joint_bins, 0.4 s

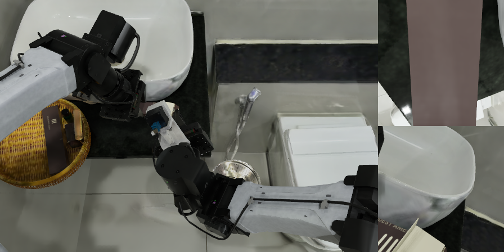R joints 63 102 48 38 54 -11, 321 14 169, 98 14 -17, 20 -90 40, 0. L joints -26 104 88 -55 11 -104, 358 100 141, 21 -31 -93, 94 -21 28, 27. Camera 0 -2 701, 49 -1 -87, 0 -100 1

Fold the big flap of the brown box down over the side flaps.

128 128 128 128 128 128 0 128 128 128 128 129 128 66
